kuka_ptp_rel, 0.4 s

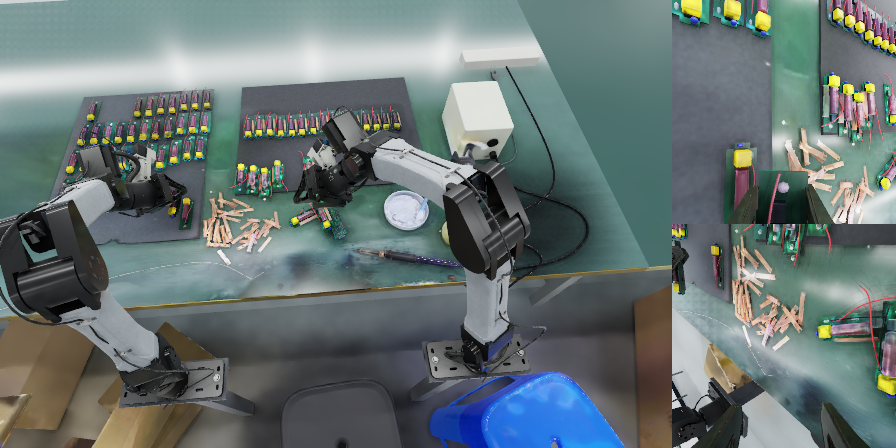R joints 33 112 86 -37 -34 33, 340 18 128, 2 67 -74, 14 -74 -66, 53. L joints 16 104 63 -21 35 -2, 419 328 84, 52 -44 -73, 0 -86 52, 30. Camera -134 -18 870, 48 -3 -87, -8 -100 -1

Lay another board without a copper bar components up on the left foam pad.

R: PTP_REL {A1 3.38, A2 8.77, A3 16.61, A4 -16.04, A5 14.33, A6 -4.01}
R: GRIP(53.3)
L: PTP_REL {A1 -1.91, A2 -1.03, A3 -0.28, A4 1.97, A5 -15.29, A6 5.57}
L: GRIP(12.1)
